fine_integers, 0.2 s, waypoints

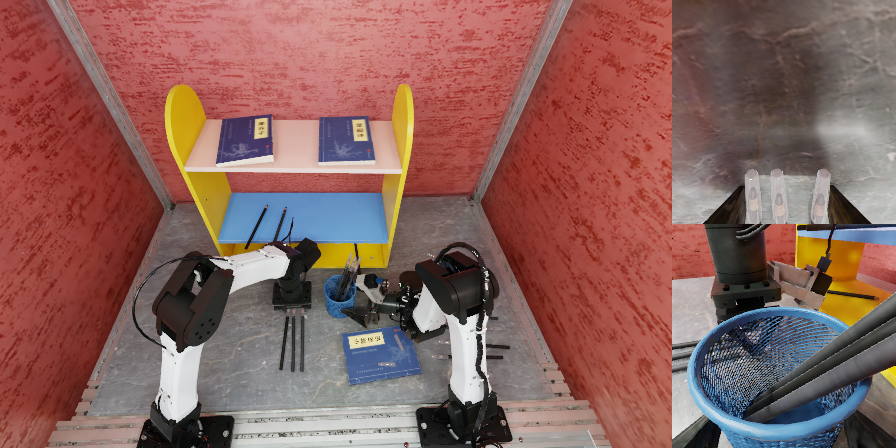R 305 -69 53, 27 95 -18, 96 -28 -2, 80. L 302 83 13, -1 0 -100, 2 -100 0, 52. Camera -125 -22 855, 66 -2 -75, -3 -100 0
30503,-6862,5274,-15664,-11644,-12896,7954,30159,8333,1307,31414,252,-180,5242

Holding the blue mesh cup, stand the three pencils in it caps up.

30486,-6874,5274,-15657,-11651,-12889,7502,29868,8492,1206,31500,254,-310,4320
